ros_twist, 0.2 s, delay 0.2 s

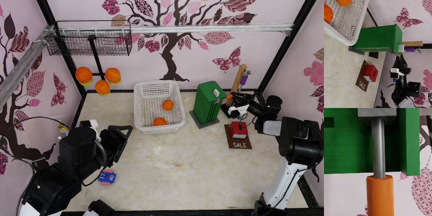R 509 -285 206, 75 66 0, 0 0 100, 15. L 180 188 369, 77 -48 -42, 23 -39 89, 61. Camera -139 77 873, 65 -1 -76, -2 -100 -1

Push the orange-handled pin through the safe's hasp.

right_twist: {linear: {x: 0.002, y: 0.002, z: 0.000}, angular: {x: 0.02, y: 0.00, z: -0.01}}
right_gripper: {position: 0.000}
left_twist: {linear: {x: 0.000, y: 0.000, z: 0.000}, angular: {x: 0.00, y: 0.00, z: 0.00}}
left_gripper: {position: 0.060}
